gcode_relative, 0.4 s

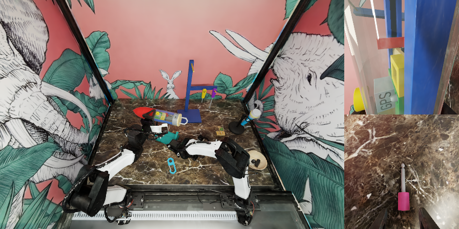R 279 -97 32, 45 -45 -77, -70 -72 1, 40. L 389 153 255, 92 -39 1, -4 -10 -99, 71. Camera -106 52 886, 62 0 -78, 0 -100 0

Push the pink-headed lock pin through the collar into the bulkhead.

T1 G91 G1 X4.8 Y-5.9 Z-8.4 A0.1 B-0.3 C0.1 S40.0
T2 G91 G1 X0.0 Y0.0 Z0.0 A0.0 B0.0 C0.0 S29.8
